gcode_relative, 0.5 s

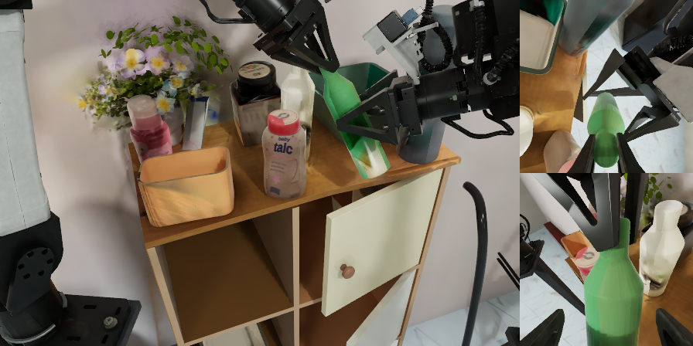R 275 -47 142, 16 93 -33, 95 -24 -20, 85. L 300 -9 202, -5 -69 -72, -70 -49 52, 19. Camera -243 2 428, 79 13 -60, 12 -99 -6

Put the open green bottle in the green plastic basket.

T1 G91 G1 X-0.1 Y1.5 Z-0.3 A0.0 B0.0 C0.0 S84.1
T2 G91 G1 X-0.1 Y0.1 Z0.4 A0.0 B0.0 C0.0 S0.0
